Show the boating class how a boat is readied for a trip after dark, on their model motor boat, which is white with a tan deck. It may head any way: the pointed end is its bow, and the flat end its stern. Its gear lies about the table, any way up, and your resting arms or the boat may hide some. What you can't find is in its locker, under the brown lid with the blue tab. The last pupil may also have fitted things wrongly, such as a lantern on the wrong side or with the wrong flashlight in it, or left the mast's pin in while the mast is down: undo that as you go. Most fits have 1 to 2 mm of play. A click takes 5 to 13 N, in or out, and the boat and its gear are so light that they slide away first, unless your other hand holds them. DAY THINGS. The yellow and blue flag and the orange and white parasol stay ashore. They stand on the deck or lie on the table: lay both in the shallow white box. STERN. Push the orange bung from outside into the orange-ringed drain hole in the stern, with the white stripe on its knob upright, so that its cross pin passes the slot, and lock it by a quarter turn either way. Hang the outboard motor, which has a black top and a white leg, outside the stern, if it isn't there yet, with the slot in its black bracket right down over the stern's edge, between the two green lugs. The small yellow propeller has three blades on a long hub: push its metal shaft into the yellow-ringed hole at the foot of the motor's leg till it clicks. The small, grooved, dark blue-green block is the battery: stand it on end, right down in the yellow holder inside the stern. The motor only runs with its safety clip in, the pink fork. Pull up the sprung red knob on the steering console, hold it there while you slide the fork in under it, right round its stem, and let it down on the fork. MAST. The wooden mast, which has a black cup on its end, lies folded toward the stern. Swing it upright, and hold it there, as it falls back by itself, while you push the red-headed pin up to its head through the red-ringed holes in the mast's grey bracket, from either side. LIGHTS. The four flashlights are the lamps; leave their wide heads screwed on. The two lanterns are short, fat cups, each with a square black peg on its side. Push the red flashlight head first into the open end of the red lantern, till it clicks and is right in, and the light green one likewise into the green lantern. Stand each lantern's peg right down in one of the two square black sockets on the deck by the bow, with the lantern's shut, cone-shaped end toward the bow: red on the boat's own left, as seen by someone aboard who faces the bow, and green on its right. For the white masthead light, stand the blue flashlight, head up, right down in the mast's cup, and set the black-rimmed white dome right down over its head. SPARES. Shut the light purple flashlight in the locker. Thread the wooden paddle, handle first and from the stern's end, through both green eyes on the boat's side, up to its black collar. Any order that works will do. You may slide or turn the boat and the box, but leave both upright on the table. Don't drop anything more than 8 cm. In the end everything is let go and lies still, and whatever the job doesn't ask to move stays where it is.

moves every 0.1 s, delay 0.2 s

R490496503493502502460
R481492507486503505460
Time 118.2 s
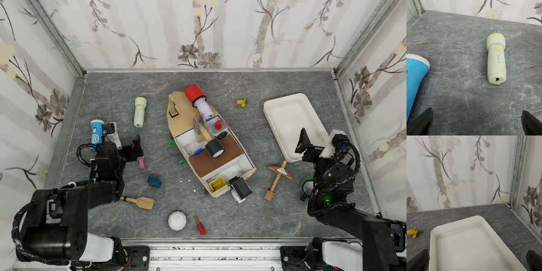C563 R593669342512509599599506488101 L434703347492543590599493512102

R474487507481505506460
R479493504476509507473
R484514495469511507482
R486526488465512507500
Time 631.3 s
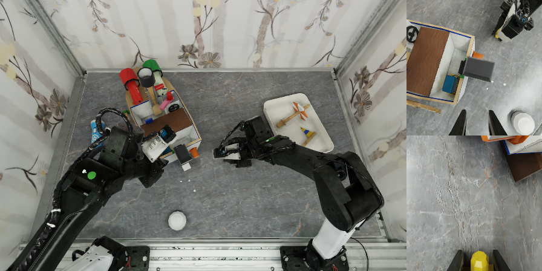C563 R519710330446582519490471595031 L475665308543578546566508425026

R499492502
R499493502
R499493502
R499493502
R499493502
R499493502
R498493503
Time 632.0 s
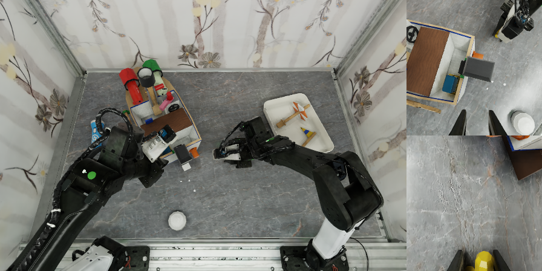C563 R519710329446582518489472595031 L475665308543578546566508425026

R498494504
R498495504
R498497503
R498498502
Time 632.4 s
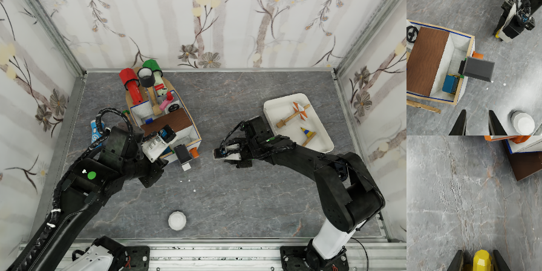C563 R519709329446582518489471595031 L475665308543578546566508425026

R499499501
R499499501
R499499501
R499499501
hold
R509489499
R519478497
R525469488500501501500
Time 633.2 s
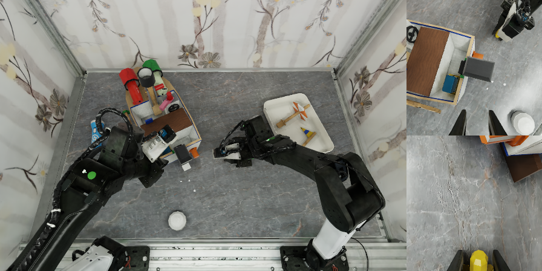C563 R519708330445582519489470595031 L475665308543578546566508425026

R529468481499503501500
R522483477496502500500
R519492468494502500500 L511500505499504504514
R519495463494504501500 L523499510497507507514
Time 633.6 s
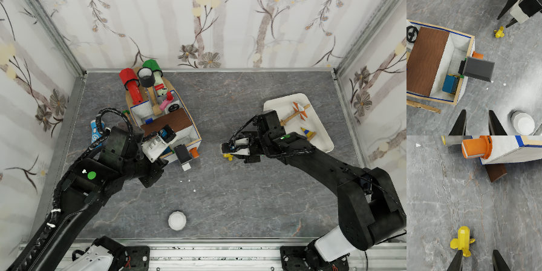C563 R525693330443577528493462592031 L475665308543578546566508425026

R521492460494505501500 L530499513496509510507
R521484462496507503500 L527505513496509512500
R520483465496509503500 L522510512496508514500
R521487462495510503500 L521513511496508515500
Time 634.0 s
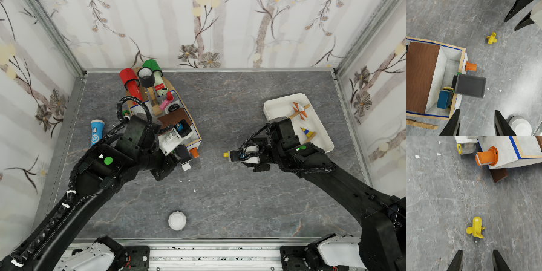C563 R529688322442576530495460591031 L484664311544581540558508419040

R516498472493508501500 L510511507497505512500
R516499473493508501500 L510514507497505512500
R517499471493509500500 L511516507497506513500
R520494464494510501500 L519519512496508514500
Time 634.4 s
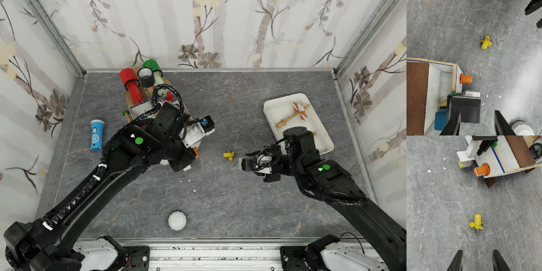C563 R533677314439570538503455589031 L493666315539586533550510414040

R515497473494508500500 L512518507496507512500
R516499474493508500500 L510521506496506512500
R517502472491509500500 L510522506497507513500
R520495466493510501500 L518525510497509514500
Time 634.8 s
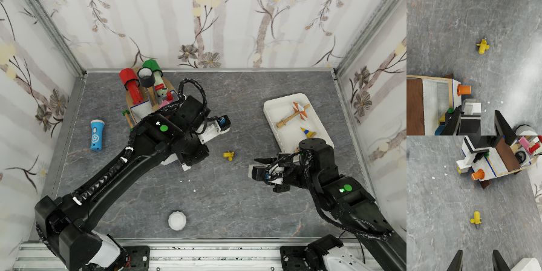C563 R537669306439566544511452587031 L500670318534590527542511410040

R515498474494508500500 L511523506497507512500
R514501475493508500500 L508526506496506512500
R515500475492509500500 L507525506496506512500
R519492471494510501500 L515528510496508513500
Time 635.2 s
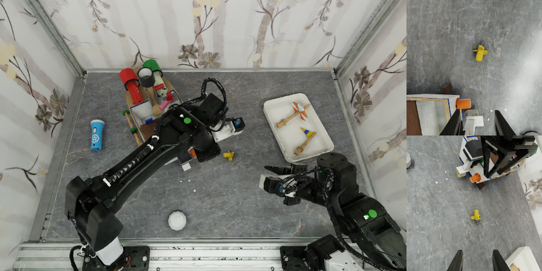C563 R541662298439561550518449584031 L507676322529593523534512407040

R515493478495509501500 L508526504497506512500
R509499489495507500500 L506530503496506513500
R504509498492505498500 L503528502496506512500
R503513501492504497500 L507528506497506511500
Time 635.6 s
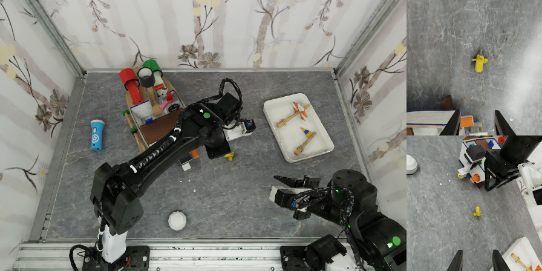C563 R545656290440558554524449582031 L513682325524595519527512404040

R503511502494503497500 L503528503496505511500
R502509503495503498500 L499526500497504511500
R501506502496502499500 L496522500497503509500
R501503501 L494520499498503508500
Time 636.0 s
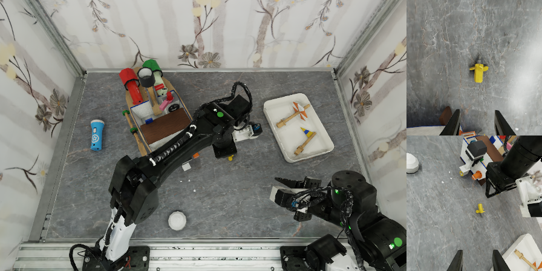C563 R546658290442561553525452584031 L518689328520597516521511403040

L494518500498502507500
L494517500498502507500
L495517500499502507500
L496517500499502507500
